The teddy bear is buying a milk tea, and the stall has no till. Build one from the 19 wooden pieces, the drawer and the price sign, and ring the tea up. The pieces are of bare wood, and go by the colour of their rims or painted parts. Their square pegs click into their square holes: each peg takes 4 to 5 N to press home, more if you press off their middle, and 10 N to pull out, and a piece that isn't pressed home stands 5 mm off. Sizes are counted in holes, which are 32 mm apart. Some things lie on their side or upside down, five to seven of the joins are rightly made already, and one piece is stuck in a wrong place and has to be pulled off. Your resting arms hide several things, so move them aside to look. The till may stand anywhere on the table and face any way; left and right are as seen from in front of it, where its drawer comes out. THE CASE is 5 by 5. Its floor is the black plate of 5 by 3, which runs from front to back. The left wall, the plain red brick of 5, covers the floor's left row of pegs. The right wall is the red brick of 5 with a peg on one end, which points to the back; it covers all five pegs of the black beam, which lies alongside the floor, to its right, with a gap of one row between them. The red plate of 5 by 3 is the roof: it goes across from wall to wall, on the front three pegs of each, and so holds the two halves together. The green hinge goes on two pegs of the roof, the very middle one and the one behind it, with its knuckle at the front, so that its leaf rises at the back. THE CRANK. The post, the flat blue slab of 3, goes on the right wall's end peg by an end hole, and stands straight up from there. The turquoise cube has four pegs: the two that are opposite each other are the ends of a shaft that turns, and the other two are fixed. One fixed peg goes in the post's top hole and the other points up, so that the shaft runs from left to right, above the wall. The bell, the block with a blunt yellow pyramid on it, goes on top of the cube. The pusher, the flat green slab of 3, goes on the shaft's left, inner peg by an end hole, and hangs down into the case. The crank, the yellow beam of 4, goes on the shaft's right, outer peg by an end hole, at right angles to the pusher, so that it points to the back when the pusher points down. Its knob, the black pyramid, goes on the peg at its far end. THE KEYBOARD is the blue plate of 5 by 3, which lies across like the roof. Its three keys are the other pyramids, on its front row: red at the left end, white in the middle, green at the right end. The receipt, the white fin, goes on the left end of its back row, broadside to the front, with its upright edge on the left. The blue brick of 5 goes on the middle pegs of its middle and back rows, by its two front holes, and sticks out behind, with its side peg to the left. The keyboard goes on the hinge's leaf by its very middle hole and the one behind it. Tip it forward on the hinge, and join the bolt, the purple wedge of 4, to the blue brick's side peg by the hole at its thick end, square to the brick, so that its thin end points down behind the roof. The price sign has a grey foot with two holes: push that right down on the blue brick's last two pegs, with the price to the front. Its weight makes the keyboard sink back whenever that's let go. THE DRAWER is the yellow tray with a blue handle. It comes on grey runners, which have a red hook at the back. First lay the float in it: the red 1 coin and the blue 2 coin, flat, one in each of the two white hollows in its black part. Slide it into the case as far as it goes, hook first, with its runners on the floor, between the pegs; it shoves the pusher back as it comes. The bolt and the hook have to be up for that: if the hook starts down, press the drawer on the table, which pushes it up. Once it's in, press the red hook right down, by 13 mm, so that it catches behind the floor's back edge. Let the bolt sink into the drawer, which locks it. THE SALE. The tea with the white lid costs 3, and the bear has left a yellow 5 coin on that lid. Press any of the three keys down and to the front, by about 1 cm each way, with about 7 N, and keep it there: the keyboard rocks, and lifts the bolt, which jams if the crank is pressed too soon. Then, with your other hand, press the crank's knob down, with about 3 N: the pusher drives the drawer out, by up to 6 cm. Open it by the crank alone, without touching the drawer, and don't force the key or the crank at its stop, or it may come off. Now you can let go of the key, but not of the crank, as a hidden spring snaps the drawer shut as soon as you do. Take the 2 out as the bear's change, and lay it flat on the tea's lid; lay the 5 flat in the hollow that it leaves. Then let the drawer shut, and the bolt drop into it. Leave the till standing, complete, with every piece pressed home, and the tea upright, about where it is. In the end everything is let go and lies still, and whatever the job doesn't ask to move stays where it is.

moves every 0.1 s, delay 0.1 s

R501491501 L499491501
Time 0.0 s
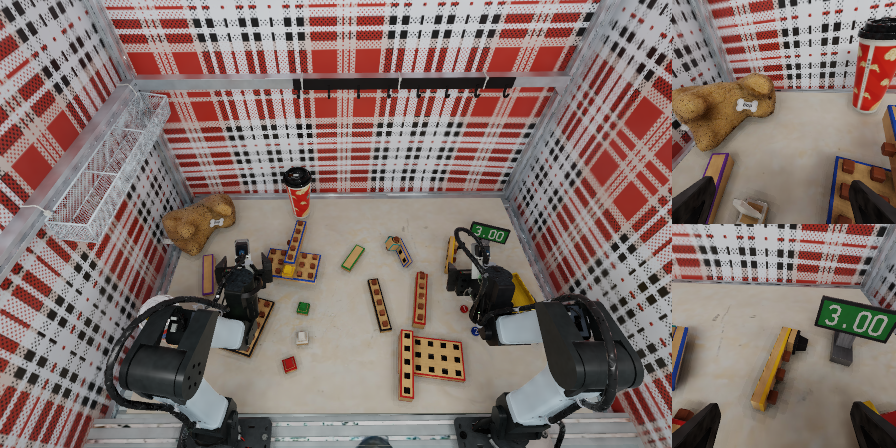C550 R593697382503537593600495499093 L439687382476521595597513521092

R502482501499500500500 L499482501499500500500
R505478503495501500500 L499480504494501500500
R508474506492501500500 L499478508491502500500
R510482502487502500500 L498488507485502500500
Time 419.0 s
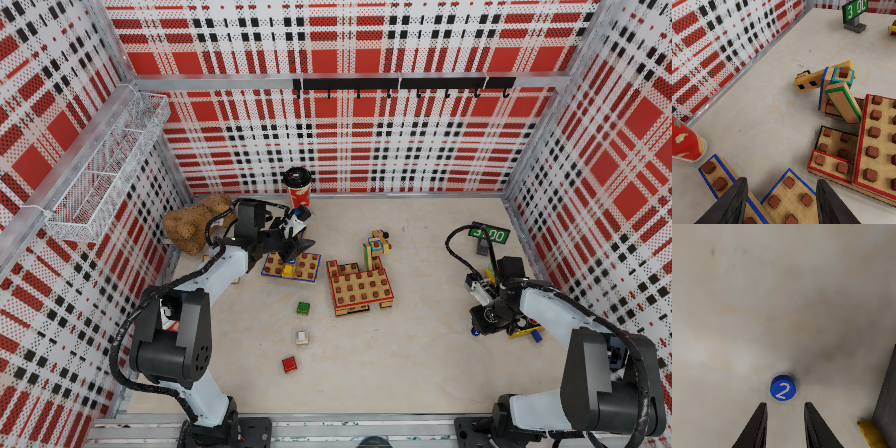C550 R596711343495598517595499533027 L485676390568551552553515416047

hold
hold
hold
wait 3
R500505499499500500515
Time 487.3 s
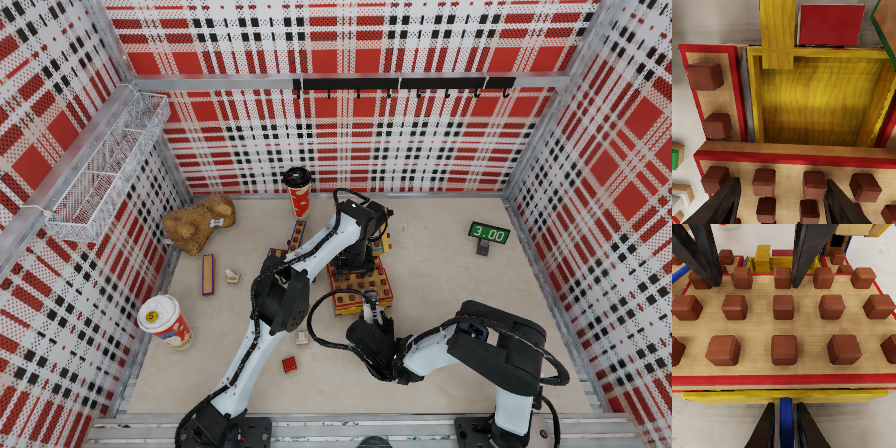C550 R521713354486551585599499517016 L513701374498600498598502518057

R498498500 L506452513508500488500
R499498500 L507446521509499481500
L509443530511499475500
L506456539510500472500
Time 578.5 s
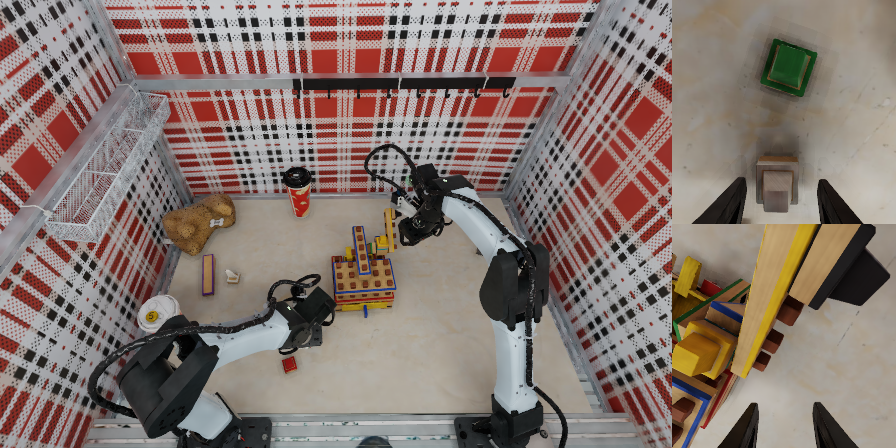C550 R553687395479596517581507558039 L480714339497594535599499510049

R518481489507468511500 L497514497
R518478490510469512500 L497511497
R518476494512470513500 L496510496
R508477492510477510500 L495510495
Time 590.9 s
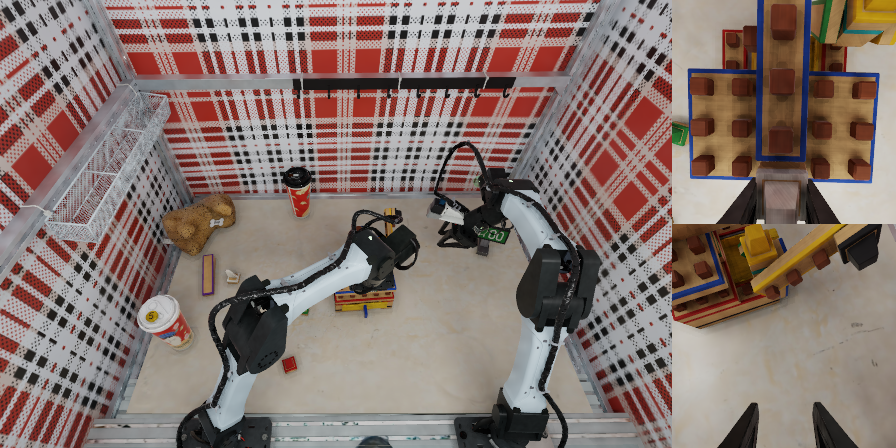C550 R572682392445582515526499597039 L521685361497593538600499509031

L499505503
L499505503
L499505502
L499505502
L498505502
L499505502
L498504502
L498504502
L499504502
L499504502
L498504502
L498504502
L499504502
L499504502
L499504502
L499504502
L499504502
L499504502
L499504502
L498504502
L499504502
L499504502
L499504502
L499504502
L499504502
L500504501
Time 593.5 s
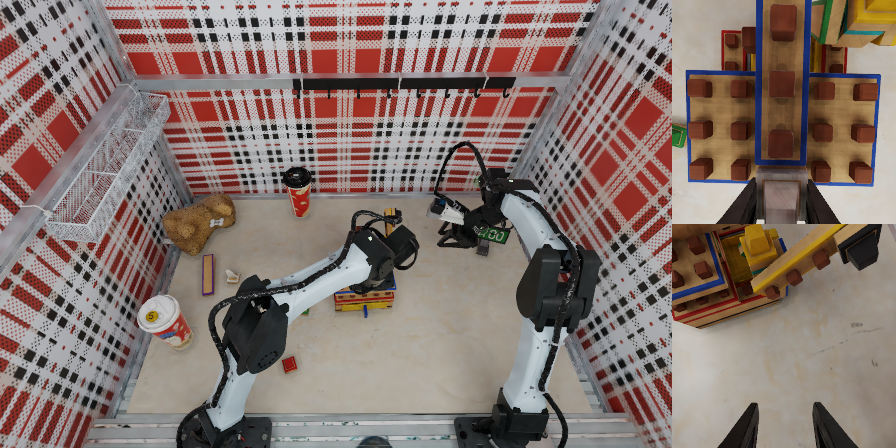C550 R572682392445582515526499597039 L521686362497593538600499509031

L500504500
L501504500
L501504500
L501504500
L500505500
L500506500498500501490
L500506500
L499507500
L499507500498500502490
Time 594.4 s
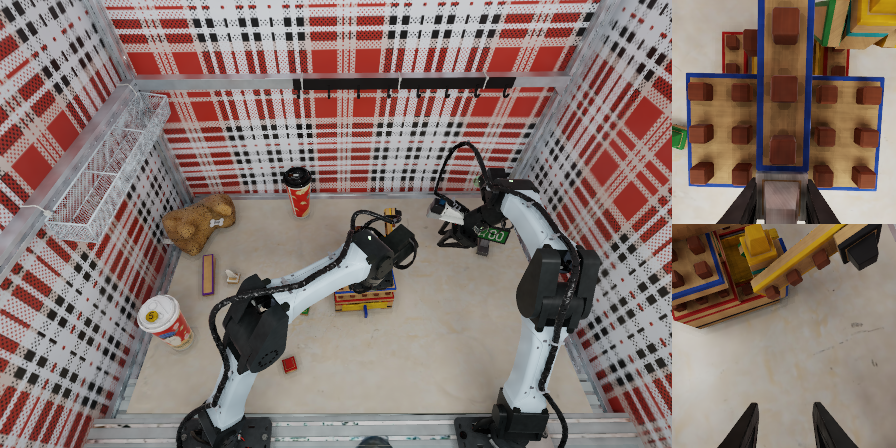C550 R572682392445582515526499597039 L521686362497593537600500509031

L500506499
L501508499
L501507499498499502490
L501507500
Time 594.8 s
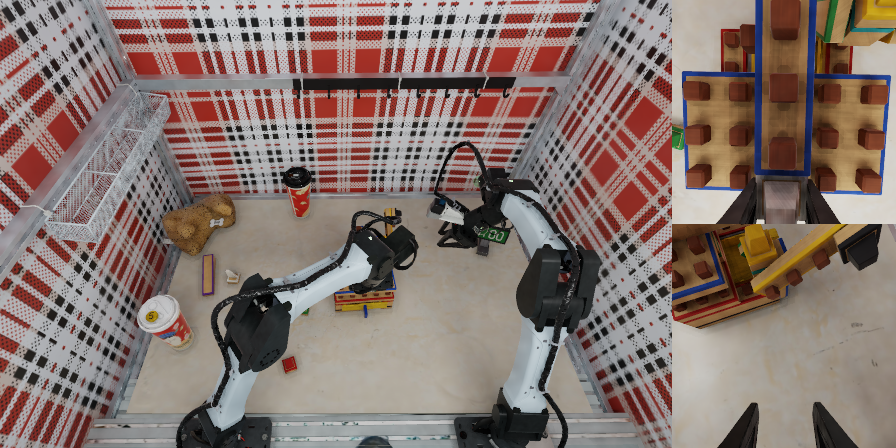C550 R572682392445582515526499597039 L521687362496593537600501508031

L501507500
L501506501
L501503500
L500502500
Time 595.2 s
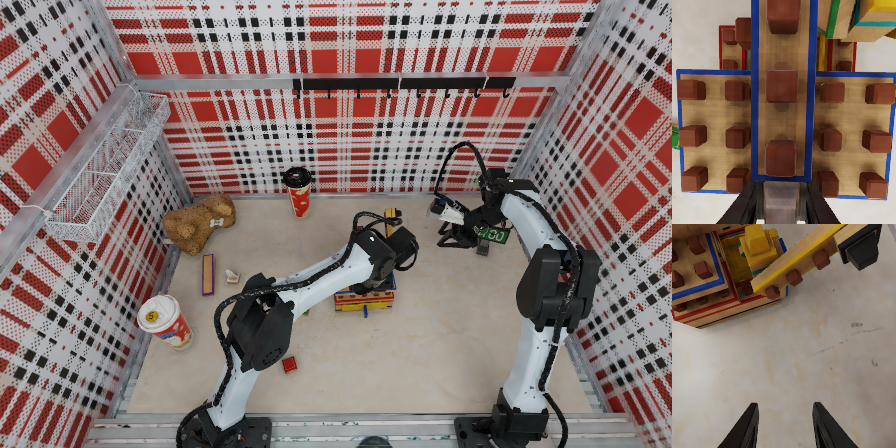C550 R572682392445582515526499597039 L521689362495593536600502508031

L501502500
L501502500
L501502500
L500502501
L501502500
L501502500
L500502501
L500502501
L501502500
L501502501
L501502501
L501502500
L501502500
L501502501
L500502501
L501502500
L501502500
L500502501
L500502500
L501502500
L501502500
L500504500
L500506500
L499509500
L498512499498500501490
L497514499
L496516498
L495517498497499502490
L494517498497499503490
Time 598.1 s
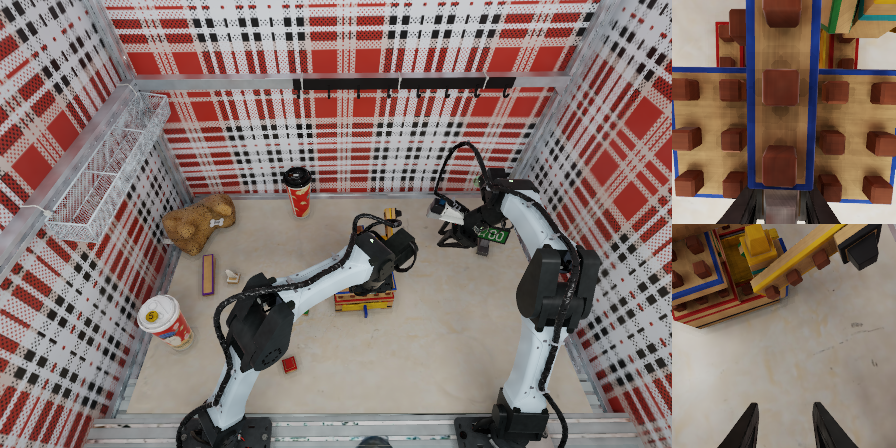C550 R572682392445582515526499597039 L521690362496593536600502508031

L494519497496499503490
L493522497496499504490
L500500500500500500490
hold
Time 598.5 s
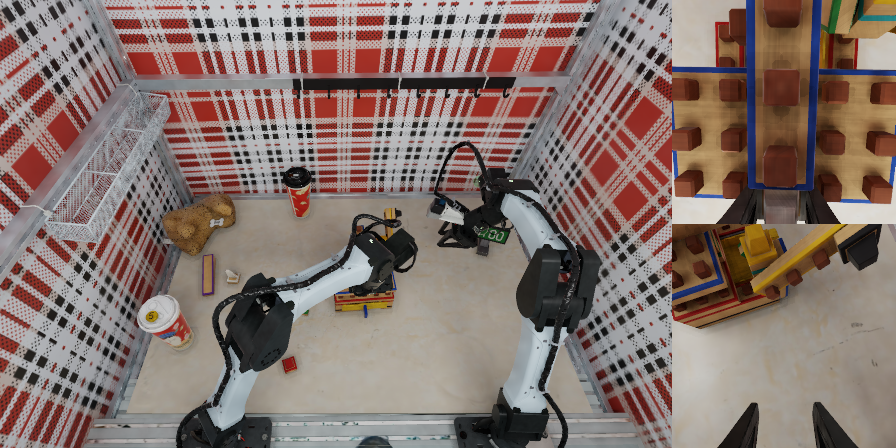C550 R572682392445582515526499597039 L521690362496593536600501508030

hold
hold
hold
hold
L500500500
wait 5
L501500500500500500514
L501500501500500500506
hold
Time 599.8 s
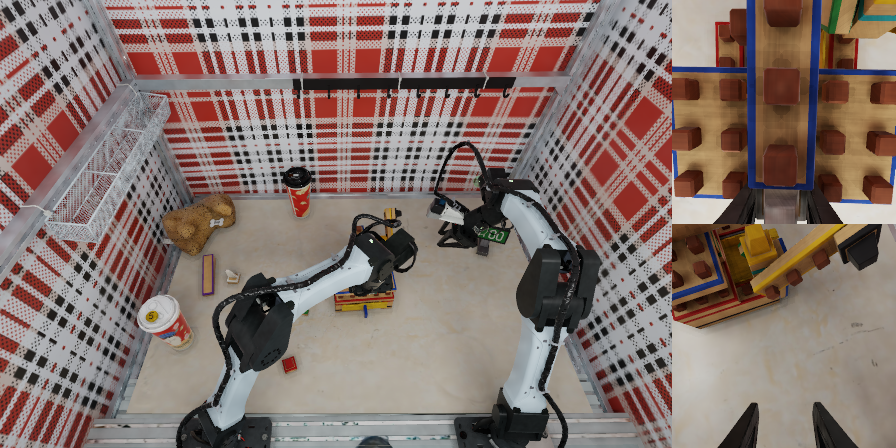C550 R572682392445582515526499597039 L521690362496593536600501508036

hold
hold
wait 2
L501490495
L502481491
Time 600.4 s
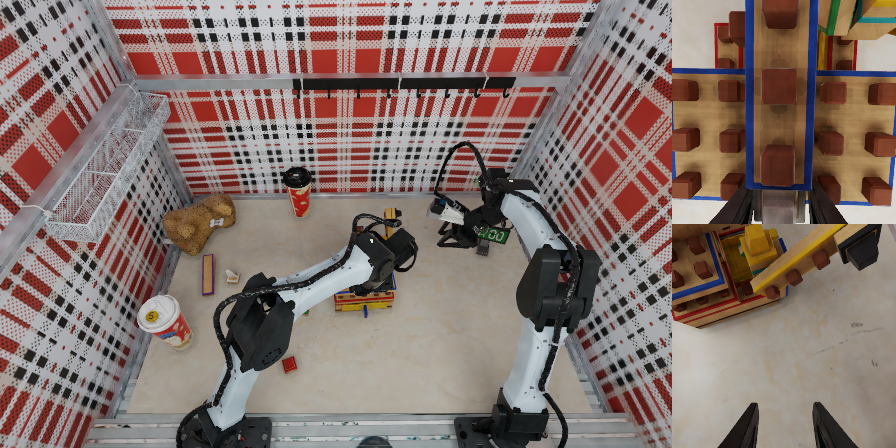C550 R572682392445582515526499597039 L521690363496593536600501508037

L501465484
L499454479
L483462484500503500500
L466474493501505500500
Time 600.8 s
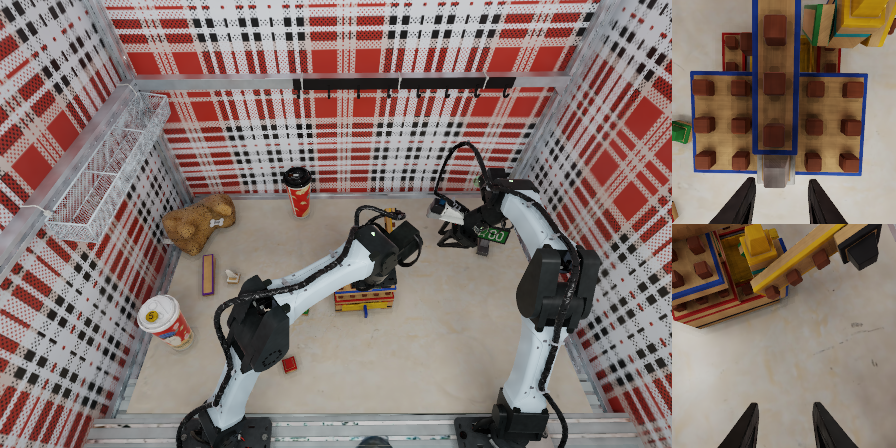C550 R572682392445582515526499597039 L523681361497593537600500507037

L457485499501506500500
L456486505503508498500
L462486506504510495500
L464487503505513494500
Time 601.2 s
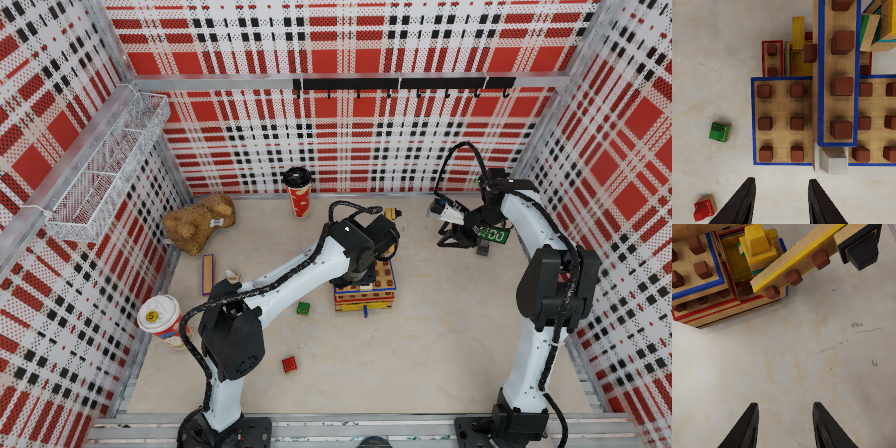C550 R572682392445582515526499597039 L508678361495593537600504504037

L479487502504511494500
L480492501506511494500
L478499500507512495500
L470505497506513496500
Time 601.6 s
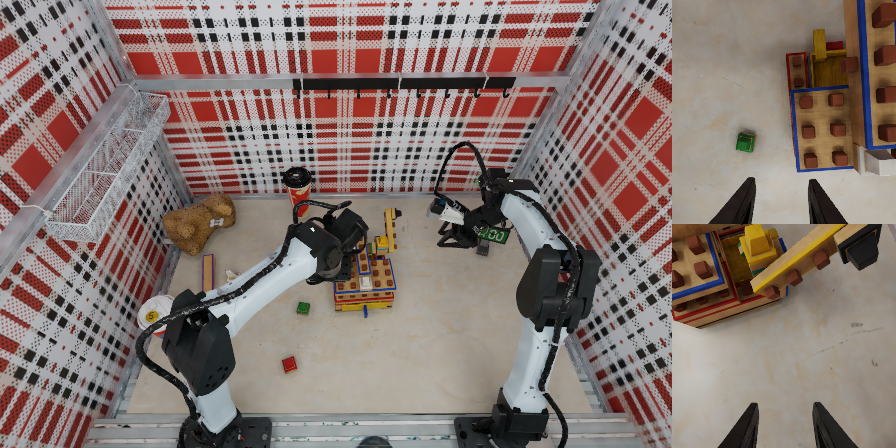C550 R572682392445582515526499597039 L496677362500592539600502496037

L472510501508511496500
L481516503509511495500
L488523501509511495500
L494528501508509495500
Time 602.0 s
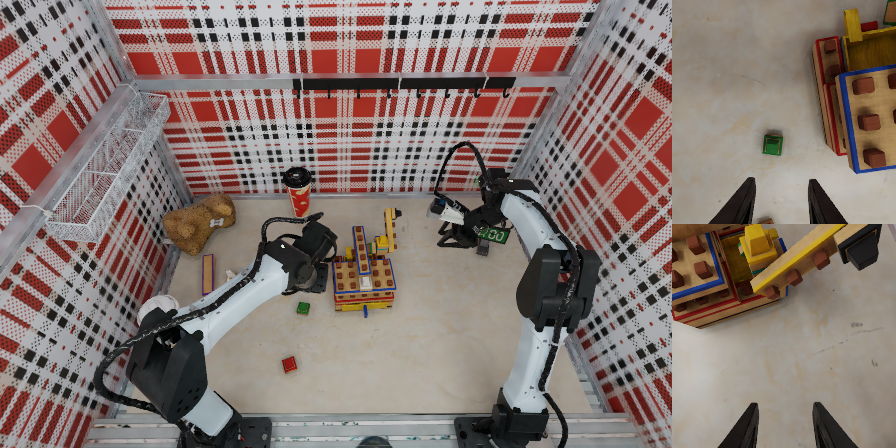C550 R572682392445582515526499597039 L484684360501591542599504489036

L498529502508508494500
L501529503508506493500
L504517505508505493500
L505513505508504493500
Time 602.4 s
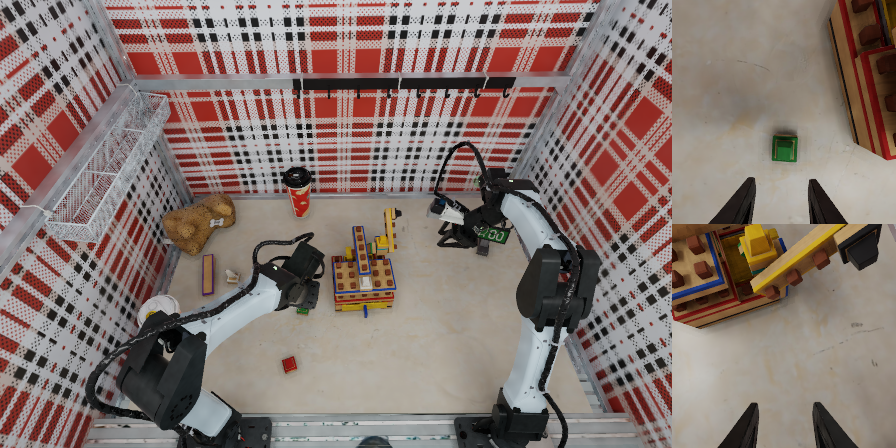C550 R572682392445582515526499597039 L479697358503591542598505483036

L507511505508504493500
L505515502507503494500
L504514501506502494500
L505510502505502494500
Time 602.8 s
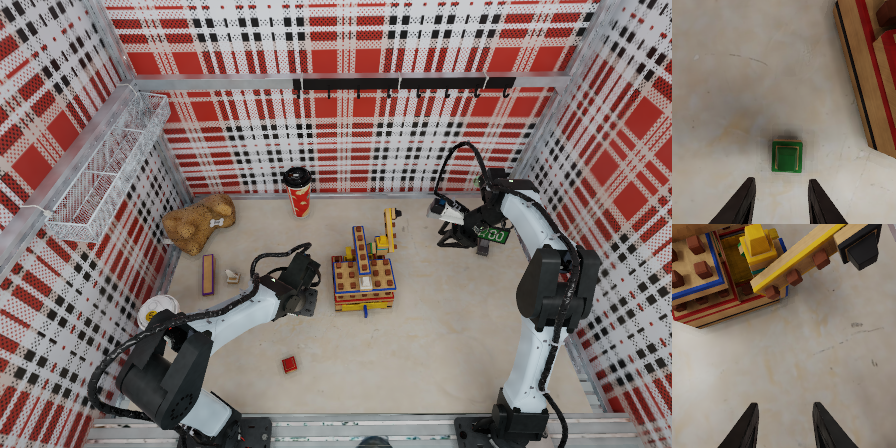C550 R572682392445582515526499597039 L478704357505589545598504481036

L505508503505502494500
L506507503504502495500
L506509501503502496500
L506509500502502496500
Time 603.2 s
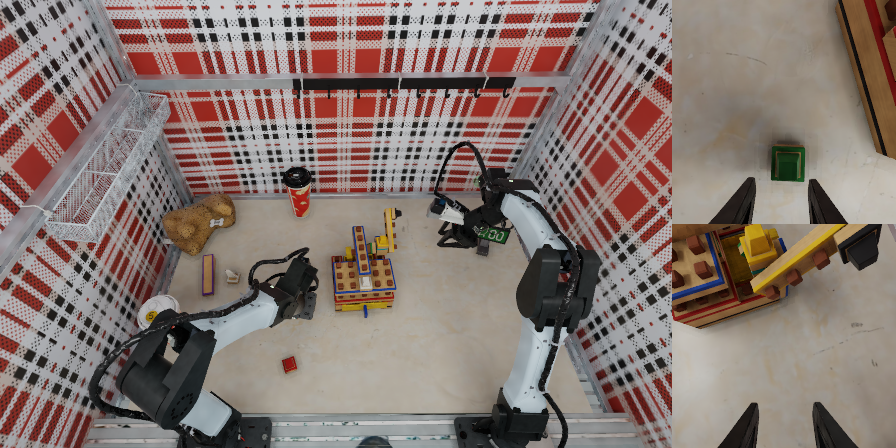C550 R572682392445582515526499597039 L478707358506588548598503481036

L505510499501502496500
L505510499501501496500
L505508499501501496500
L505505499501501497500
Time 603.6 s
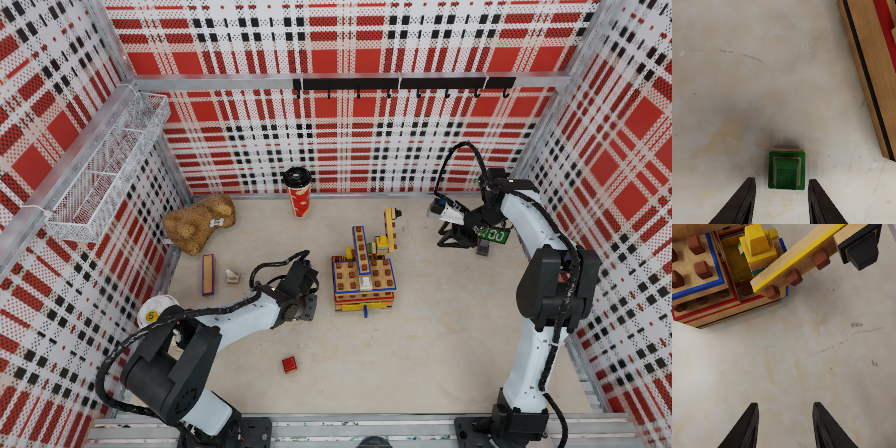C550 R572682392445582515526499597039 L478710358507588548598503481036

L504502499501501496500
L504501498501501496500
L504501498501501497500
L504502497501501497500
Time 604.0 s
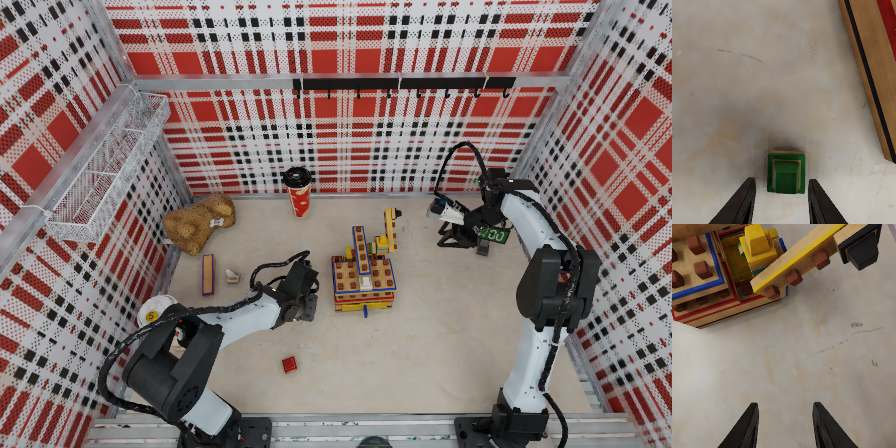C550 R572682392445582515526499597039 L478710359507587548598503481036

L504502497501501497500
L504502497501501497500
L504502497501501497500
L504501497501501497500
L504500498501501497500
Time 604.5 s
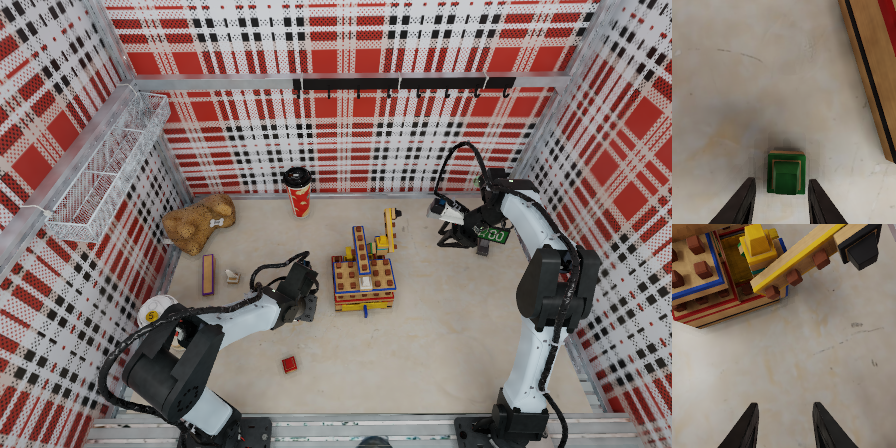C550 R572682392445582515526499597039 L478711358507587548598503481036

L505499499501501497500
L505499499501501497500
L504499498500501497500
L504499498500501497500
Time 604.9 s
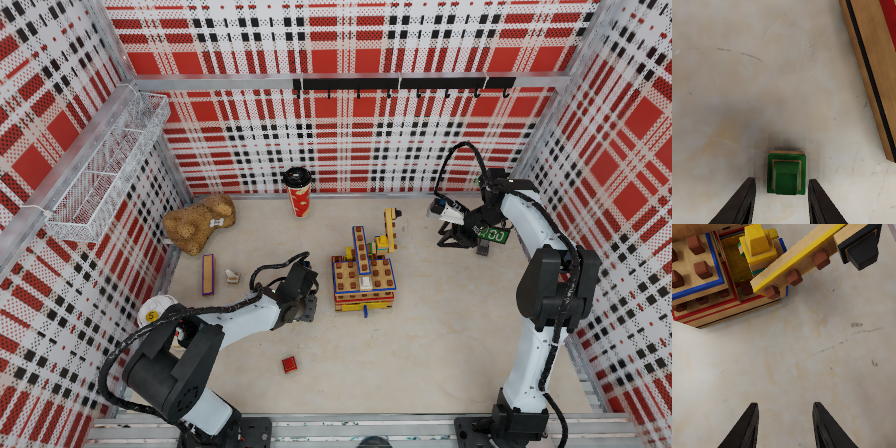C550 R572682392445582515526499597039 L478711358507587548598502481036

L504499498500501497500
L504499498
L504499498
L503499498
L502499499
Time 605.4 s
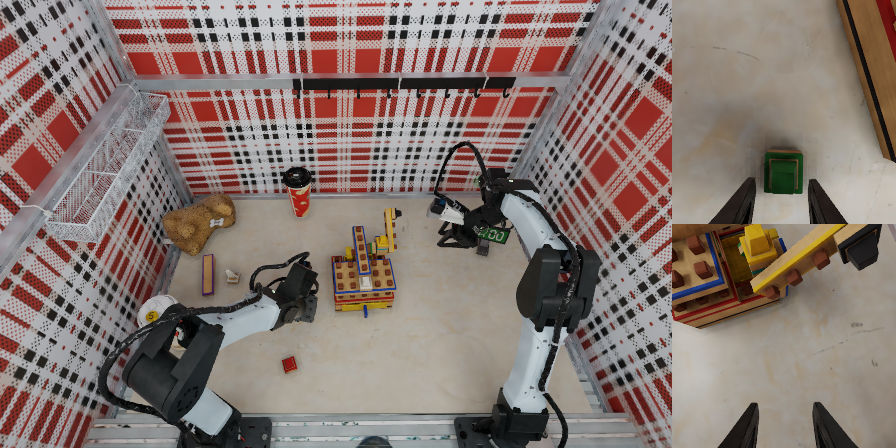C550 R572682392445582515526499597039 L479711358509588548598501480036

L502498500
L502497501
L501497501
L501497501
L501497501
L501497500
L500503501501500500513
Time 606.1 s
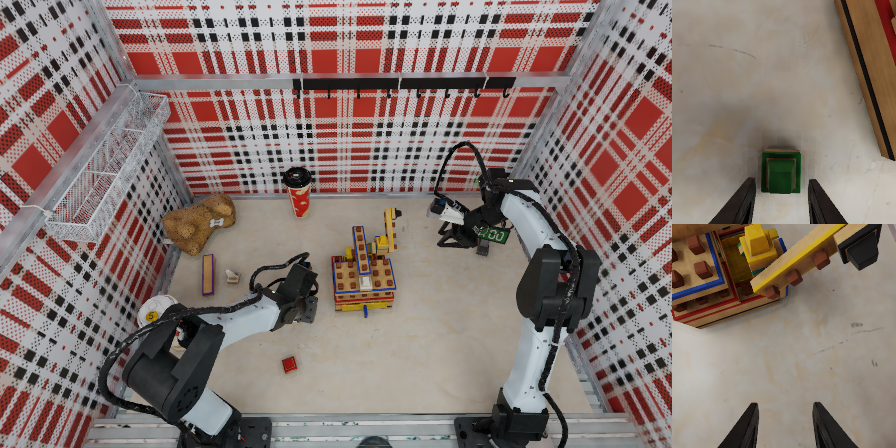C550 R572682392445582515526499597039 L479711358509587547598500480036

L500507501501500500513
L500508501501500500508
L500510501
L500511501
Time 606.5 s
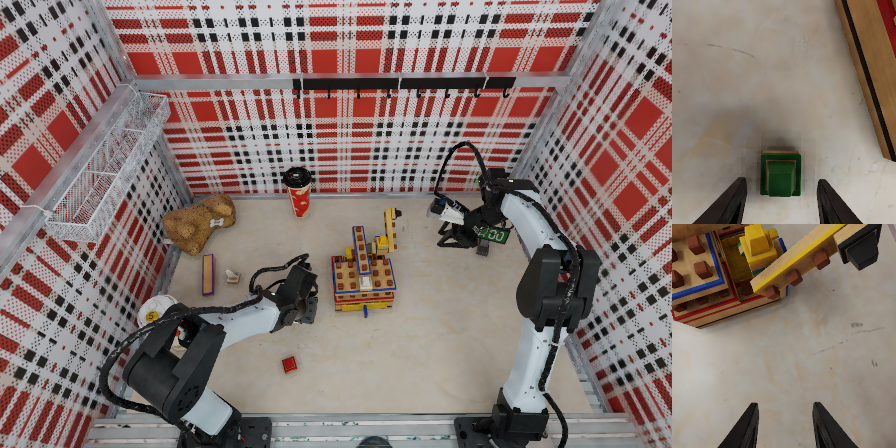C550 R572682392445582515526499597039 L479712358510587548598500480049

L499512501
L499511501
L499511501
L499509501
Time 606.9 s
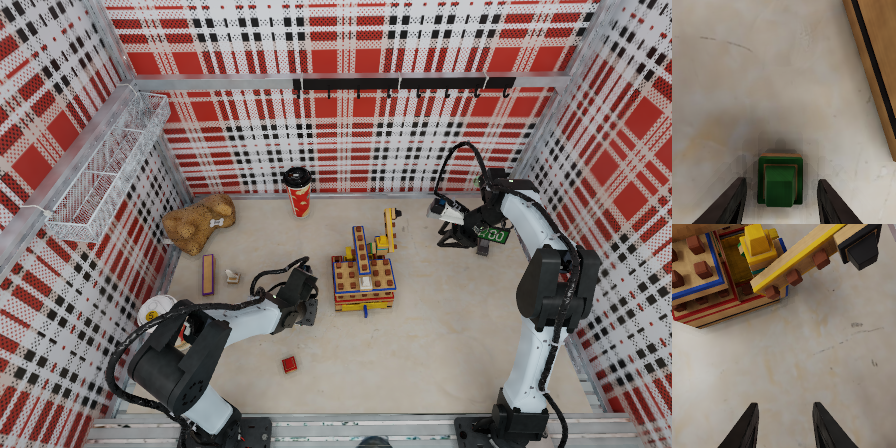C550 R572682392445582515526499597039 L479715358510587548598500480049

L499509501
L499506501
L499505501
L499504501
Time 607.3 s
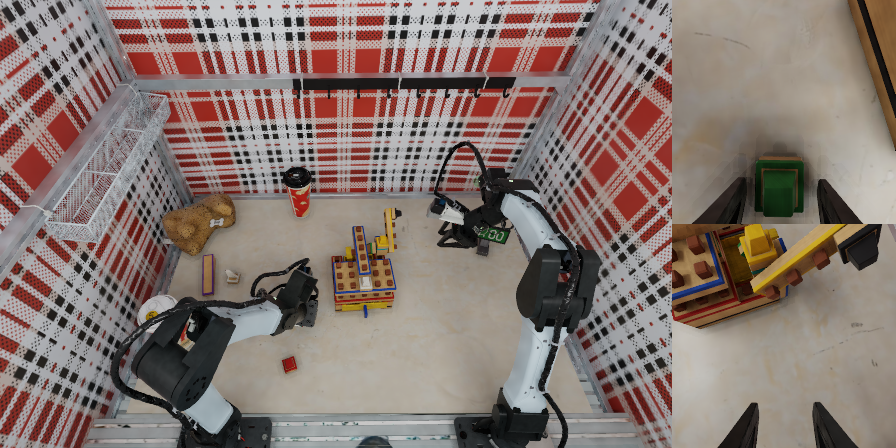C550 R572682392445582515526499597039 L479717358510587549598500480049

L498504500
L498504499
L498504499
L498504499
L498504499
L498504499
L498504500
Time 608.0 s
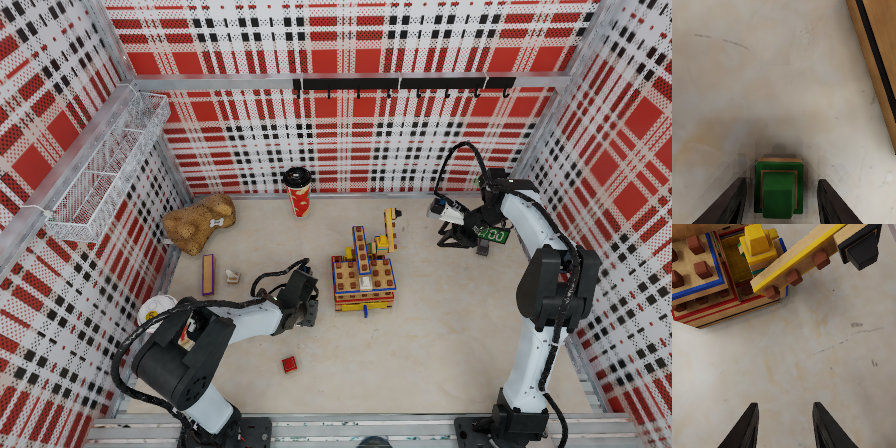C550 R572682392445582515526499597039 L479717358510587549598500480049

L498503500
L499502500
hold
hold
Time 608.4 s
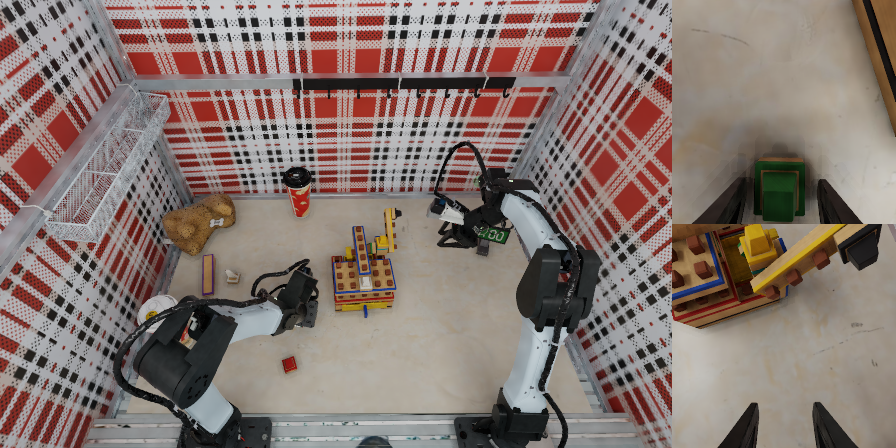C550 R572682392445582515526499597039 L479718358510587548598500480049

L499500501500500500469
L499500500500500500469
L499500500500500500483
L499500500500500500488
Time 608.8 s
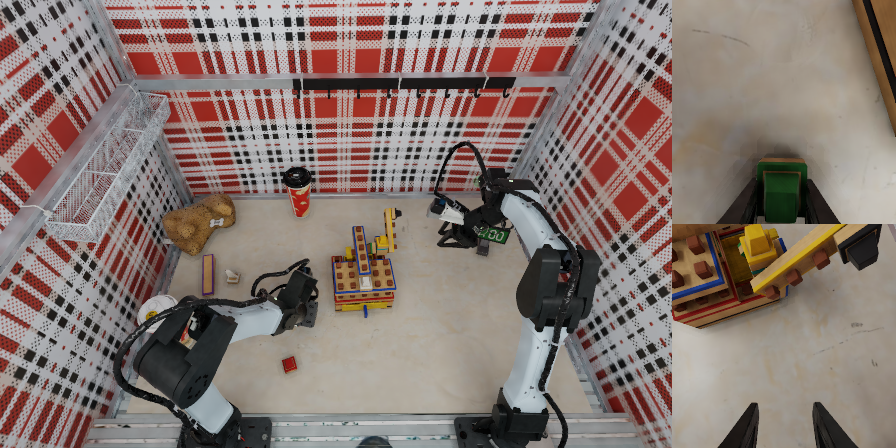C550 R572682392445582515526499597039 L479718358510587548598500480030

L500500501500500500488
L500500501500500500488
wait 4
L500490501
L501479501
L503460499500502500490
L505441498500504500490
L508426493501508500490
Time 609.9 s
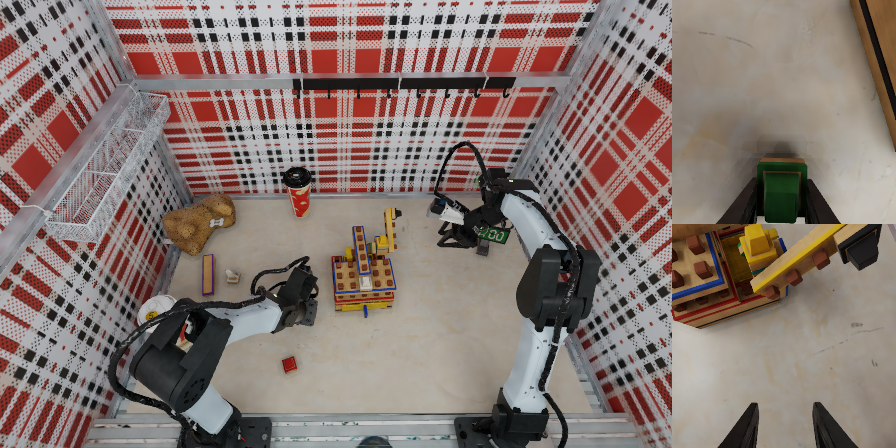C550 R572682392445582515526499597039 L479713358509587547598500480031

L508423485499511501490
L509432475495517503490
L512440469493522505490
L518454472492526506490
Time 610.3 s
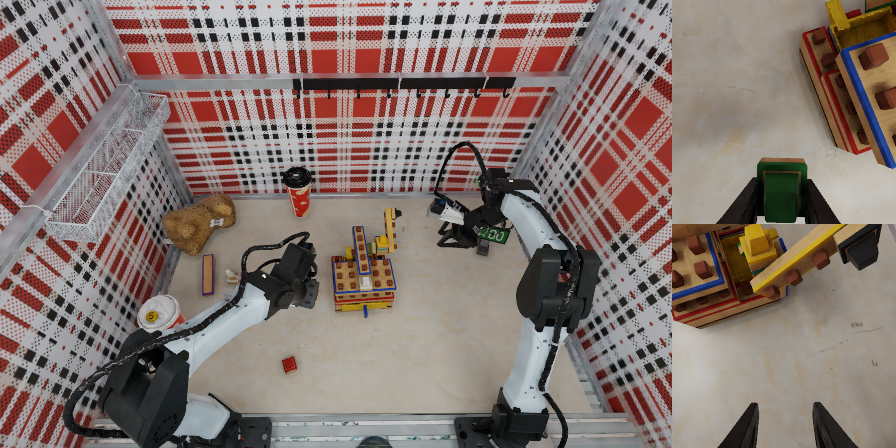C550 R572682392445582515526499597039 L483688359516585550596499470031

L522463476493528506490
L526472481494529505490
L530479486495530504490
L533484489496531503490
